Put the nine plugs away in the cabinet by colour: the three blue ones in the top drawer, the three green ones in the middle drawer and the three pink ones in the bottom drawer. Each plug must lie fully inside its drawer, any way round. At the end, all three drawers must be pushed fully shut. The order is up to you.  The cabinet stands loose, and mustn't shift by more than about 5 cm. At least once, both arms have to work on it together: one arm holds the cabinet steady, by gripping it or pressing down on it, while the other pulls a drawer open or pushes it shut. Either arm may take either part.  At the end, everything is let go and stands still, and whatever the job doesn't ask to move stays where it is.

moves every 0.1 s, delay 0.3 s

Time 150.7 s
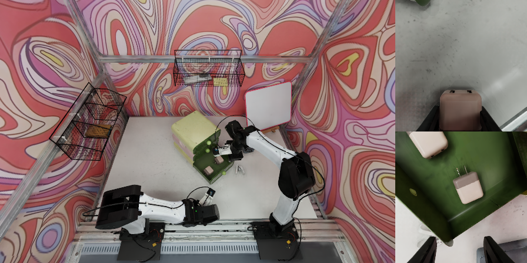C550 R545697368485598514489484598051 L512719308527588540582501443041

R529488487499531503500
R529489486499531504500 L500489501502500499490
R528489485500530504500 L499478503503500499490
R525488487501528505500 L500464509509499496490
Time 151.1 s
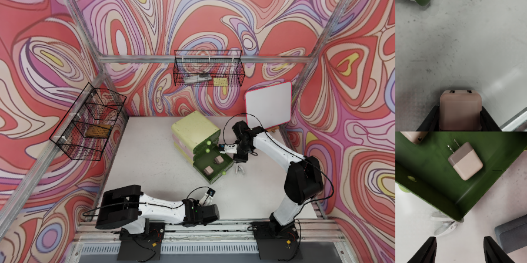C550 R552696366489598515514487598051 L512719308527588540582501443041

R522488488501526505500 L504454516514499492490
R518490489501522505500 L504456519517499492490
R516491489502520505500 L504461527517499493490
R515491489502519506500 L505464535518499494490
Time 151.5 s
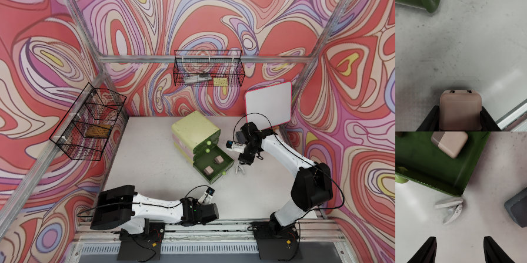C550 R561694363490598516544490589051 L511714309527586543582502443041

R515490489503520506500 L508463540518499493490
R510491493504515505500 L509469533515499492490
R508491493504514506500 L512471534513500492490
R509492494505514506500 L514472537512500493490
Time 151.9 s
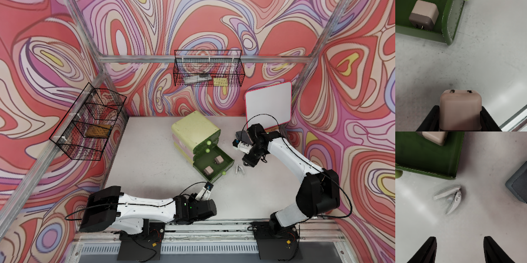C550 R566693360490598517559492580051 L510705315531579552582505443041

R512491493506517507500 L513471545512499493490
R509491495506514506500 L515474536510500494490
R508490496506514506500 L519474535508502495490
R508490496507514506500 L521475537505502497490
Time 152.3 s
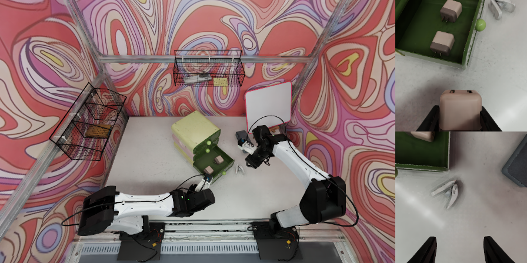C550 R570692358490598520571493571051 L510700325532572561583509446041

R510491494507516507500 L520474543504502498490
R508491495507513506500 L518478533503502498490
R508490496508514506500 L518482531500503501490
R509491496508516506500 L519485533497503504490
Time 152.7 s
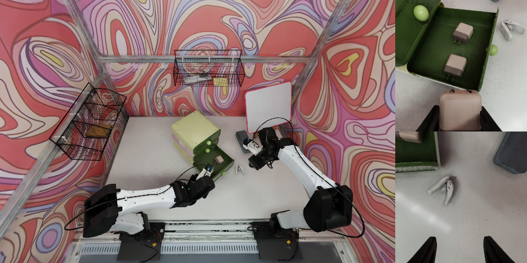C550 R574690356489596525581494559051 L512693339530568567585513449041

R511491494509517506500 L518486540496502506490
R513489494510519506500 L514499540494502508490
R514488494511520506500 L511514535492503511490
R513489495511518506500 L509521528492503511490
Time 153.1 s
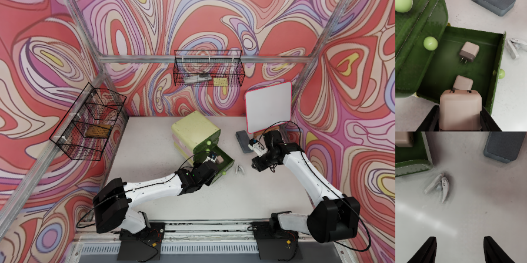C550 R577689354489595530588496547051 L516688350528569567585515449041

R513490496511518505500 L508529523493503509490
R513490496511518504500 L507532520495503506490
R513490497511517503500 L507534521496502504490
R512491499510514502500 L508526519
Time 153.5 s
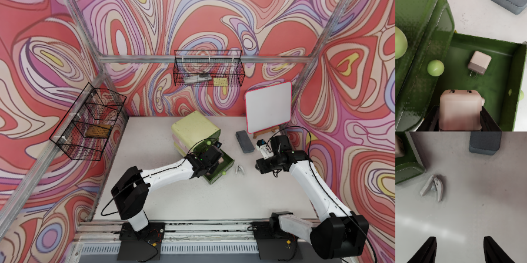C550 R580687351490592539595498531051 L518691362519577561583520449041

R512491500509513502500 L511519519
R511492500508511501500 L514513518503502495490
R510493499508511501500 L514512518504501494490
R509493499508509500500 L513513517503501495490
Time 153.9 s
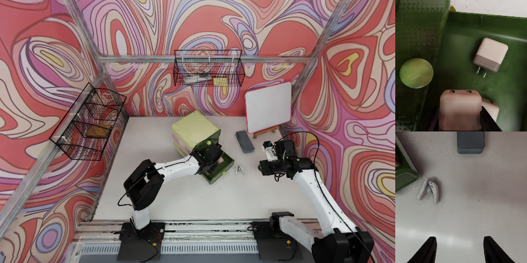C550 R583685348492589545598500519051 L517703366512582555581524446041

R509493500508508500500 L510513514503501496490
R509493501507507500500 L509512512502501496490
R508493502507507500500 L508511511502501496490
R507494502507506500500 L507512509502501497490
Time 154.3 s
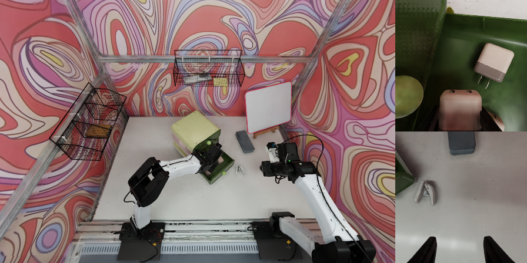C550 R585684347495587549599500510051 L518707369513582556581524446041

R506494502507506500500 L507513509502500497490
R507494502507506500500 L506514508502500497490
R506493503506505499500 L505513507
R506494503506504499500 L504510505
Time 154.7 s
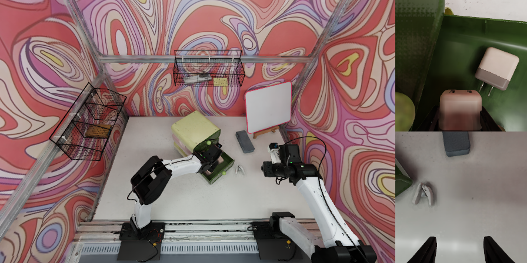C550 R586684346496586551600501506051 L519709371514581556581523446041

R505494503505504499500 L504506505
R504495503505503499500 L505505505
R504495504505503499500 L505505504
R503495503505503499500 L504505504
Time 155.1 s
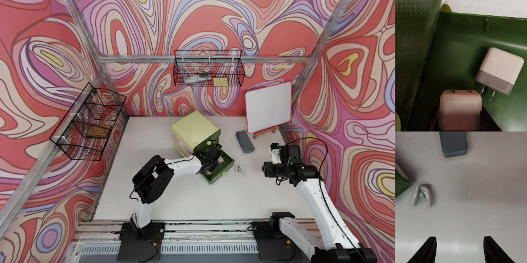C550 R587684346497586552600501504051 L519712372514581557581524446041

R503495503505502500500 L503505503
R502497503503501500500 L502503503
R501498502 L502501502
L502499501
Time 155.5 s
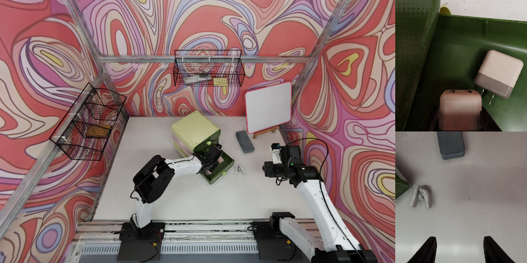C550 R587683346498585553600500503051 L520712373515581557581523446041

hold
hold
hold
R493506502502498500500 L500500499499500501514
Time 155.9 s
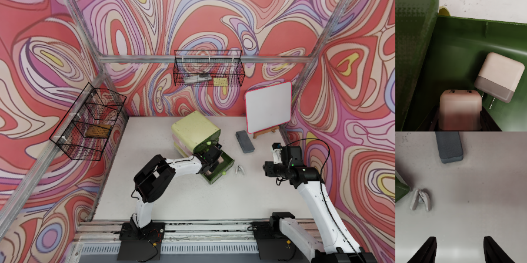C550 R588682347499583556600500501051 L520713373516580558581522446041

R485512503505496500500 L500500499499500501509
R475520505510493500500 L500500499499500501507
R468520507515491501500
R474511509515494501500
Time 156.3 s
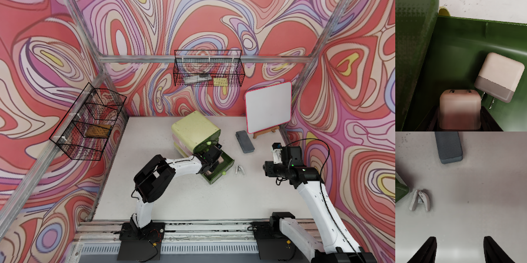C550 R587683347499583556600500502051 L520713373516580558581522446047

R473507512516495502500 L500492497
R470506513517494503500 L500484494
R468510511516493503500 L500480492
R466511509514493504500 L499469487
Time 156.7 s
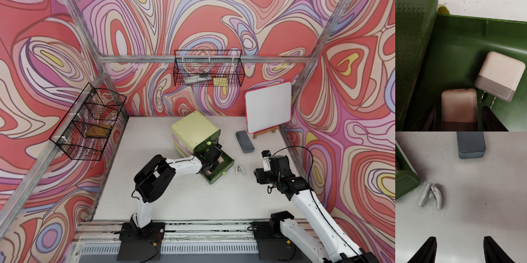C550 R578693346492578562599499513051 L520713373516580557581522446050

R463507510514493504500 L498456483502500498500
R462506509513493504500 L499447481503500496500
R462507509511493504500 L493447477504499496500
R463508508509494504500 L485455472503498498500
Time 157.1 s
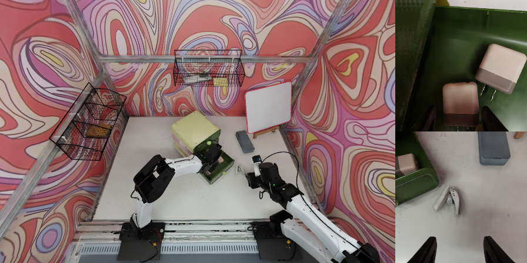C550 R568699346484571569597499524051 L519712371513583555580523445050

R462508508508493504500 L477463466
R472501507507496505500 L478478472
R471501508506495505500 L475485474502497497500
R467505508505494505500 L473488475505495493500
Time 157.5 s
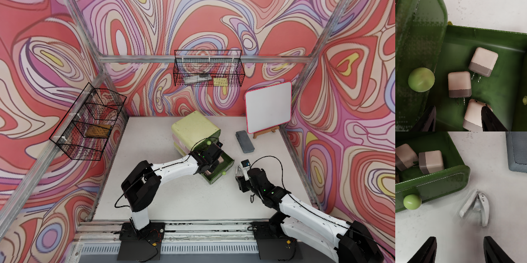C550 R557705346477568570594498533051 L519699366517581557580522445050

R462513505503492503500 L471486472507494490500
R468509509504490504500 L471477478510494486500
R474499515507488506500 L469473485511493483500
R477494519508486507500 L464476488510492483500
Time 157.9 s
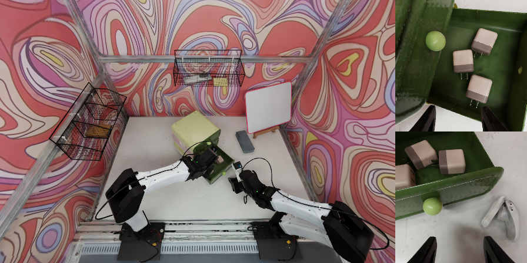C550 R547712346470567568591498542051 L510695355517581557581521446050

R476493520510485507500 L461479492505491487500
R472492521511484508500 L459481496500491491500
R470490523513484509500 L457486495495492494500
R474486519512487508500 L466495492494495497500
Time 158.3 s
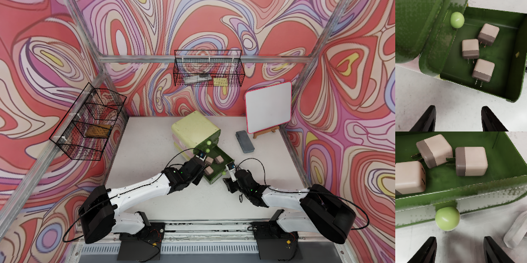C550 R541716350463566566587499550051 L500689348524574563586514451050

R469481526514489510500 L467500488489497499500
R462478533517491512500 L466503488484498501500
R460478538518492513500 L464501489483497501500
R460476541518494514500 L463493490488499500500
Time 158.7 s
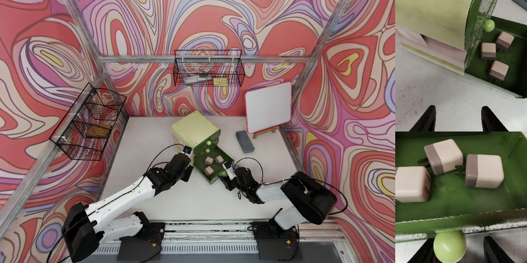C550 R537719354453561564581500559051 L488683349523573565591507459050

R461475540517495513500 L463492488492502500500
R460475542517496513500 L459493488494503500500
R468476533515496511500 L472493490496504499500
R470478530511497508500 L489494491498506499500
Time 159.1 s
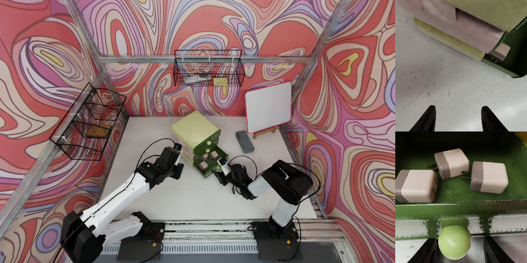C550 R529719362446552567578500562051 L477684349518581556593503465050

R471481528508497505500 L501495492500507499500
R471485528506498504500 L504495494501505499500
R474491525503498502500 L503494496502503498500
R482499515 L503493497502502498500
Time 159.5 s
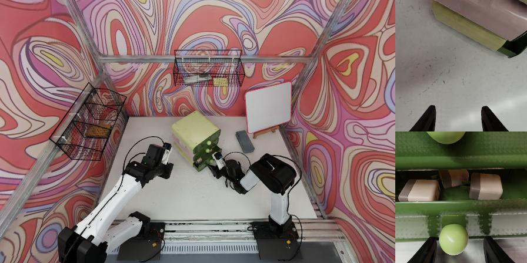C550 R519716373441539571577500564051 L465683347517585550594502466050

R487503509 L502493498503502498500
R490502506 L502494498502502499500
R491500505 L501496499
R492498504
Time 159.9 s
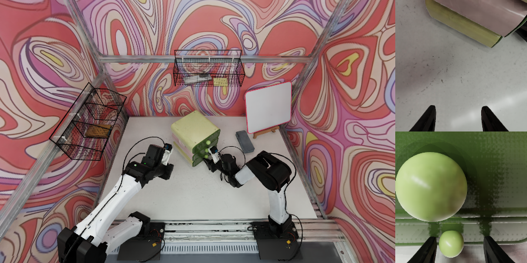C550 R513713381439535572576500565051 L466683346518585549593501463050

R492498504
R496498499
R501497493
R509495484
